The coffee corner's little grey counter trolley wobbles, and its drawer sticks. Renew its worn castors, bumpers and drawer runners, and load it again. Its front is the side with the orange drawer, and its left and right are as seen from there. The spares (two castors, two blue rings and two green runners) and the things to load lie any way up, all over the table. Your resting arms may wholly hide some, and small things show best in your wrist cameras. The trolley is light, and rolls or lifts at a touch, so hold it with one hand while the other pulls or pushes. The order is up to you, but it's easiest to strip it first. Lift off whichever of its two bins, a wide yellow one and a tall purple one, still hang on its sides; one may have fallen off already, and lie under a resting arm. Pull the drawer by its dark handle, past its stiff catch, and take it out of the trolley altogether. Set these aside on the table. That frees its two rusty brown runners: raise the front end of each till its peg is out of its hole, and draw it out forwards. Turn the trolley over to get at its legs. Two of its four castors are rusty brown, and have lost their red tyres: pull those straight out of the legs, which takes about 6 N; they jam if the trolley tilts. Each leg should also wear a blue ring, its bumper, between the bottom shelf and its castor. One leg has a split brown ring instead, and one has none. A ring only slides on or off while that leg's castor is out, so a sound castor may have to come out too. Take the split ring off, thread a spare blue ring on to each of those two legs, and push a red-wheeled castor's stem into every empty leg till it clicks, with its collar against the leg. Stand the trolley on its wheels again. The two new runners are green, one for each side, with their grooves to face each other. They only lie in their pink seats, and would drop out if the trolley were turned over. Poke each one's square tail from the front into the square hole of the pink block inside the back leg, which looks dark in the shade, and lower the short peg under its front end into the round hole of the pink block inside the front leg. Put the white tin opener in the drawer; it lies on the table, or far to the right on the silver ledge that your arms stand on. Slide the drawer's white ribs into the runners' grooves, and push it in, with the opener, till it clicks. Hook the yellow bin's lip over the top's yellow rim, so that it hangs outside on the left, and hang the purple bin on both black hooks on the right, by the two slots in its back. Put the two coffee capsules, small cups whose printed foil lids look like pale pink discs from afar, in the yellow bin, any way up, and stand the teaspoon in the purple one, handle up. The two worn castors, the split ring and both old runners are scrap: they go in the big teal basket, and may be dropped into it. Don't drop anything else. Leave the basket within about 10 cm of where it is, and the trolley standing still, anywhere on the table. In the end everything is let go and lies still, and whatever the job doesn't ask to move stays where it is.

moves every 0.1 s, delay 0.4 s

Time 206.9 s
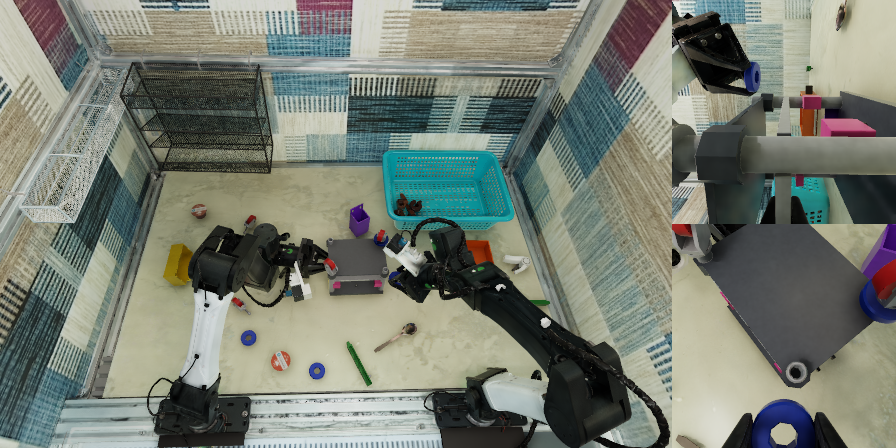C555 R537713363444574538558503581037 L504724378599499484501600501006

R496486512506501504500 L492507507496496502496
R497487510505501503500 L492506507497496501496
R498490507504501502500 L492506507497496501496
R498492504 L492506507497496501496
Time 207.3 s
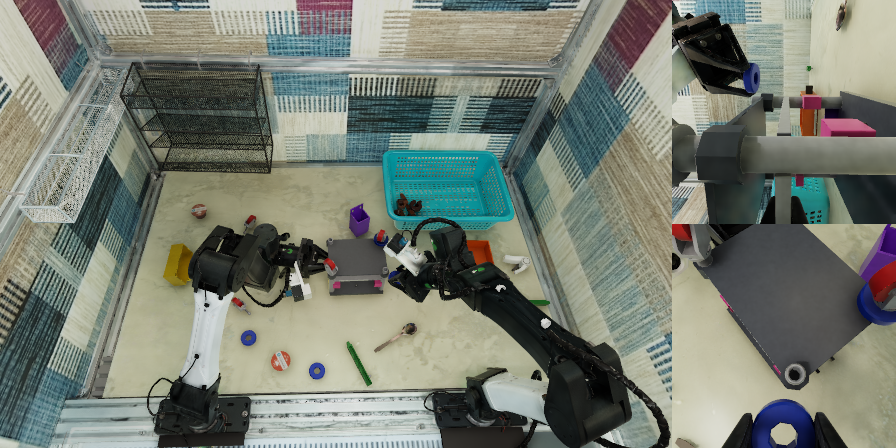C555 R536712364443573539559503581037 L504724378599499484501600501006

R499494503 L492506507497496501496
R499495502 L492507507496496501496
R499497501 L491506507496496501496
L492507507496496501496
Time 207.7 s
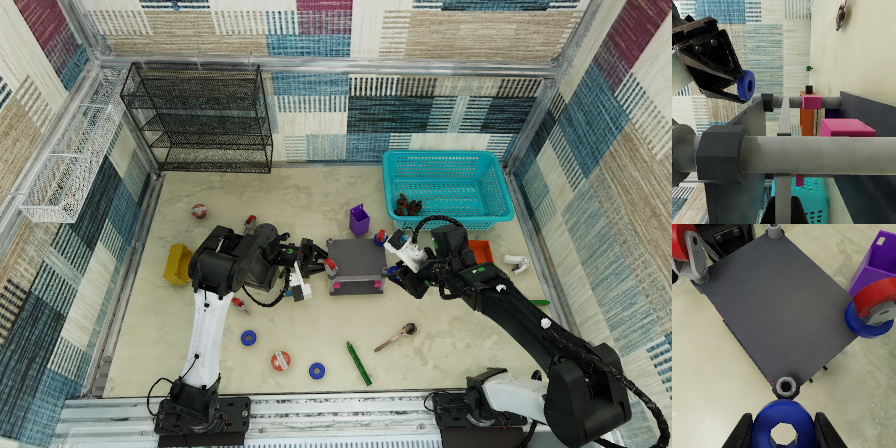C555 R536710366442570542560502580037 L504724378599499484501600501006

L492507507496496501496
L492506507496496501496
L492507507496496502496
R496503502500499500500 L492507507496496502496
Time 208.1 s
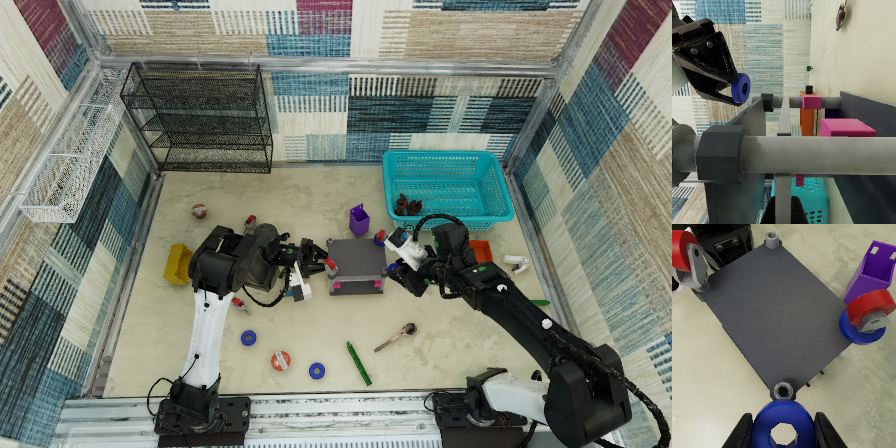C555 R536709367441569543560501580037 L504724378599499484501600501006

R492505504501499500500 L492506507497496501496
R488506507502499500500 L492506507497496501496
R486510508 L491506507497496501496
R490511507501500499500 L492506507497496501496
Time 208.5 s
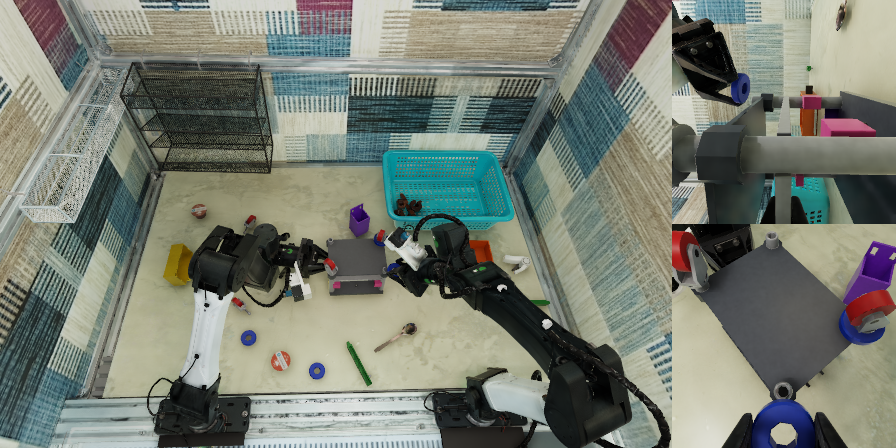C555 R536709367441569543560501580037 L504724378599499484501600500006

R495511506 L492507507496496501496
R498511504 L492507507496496501496
R499513502 L492506507496496501496
R500514500498501498500 L492507507496496501496
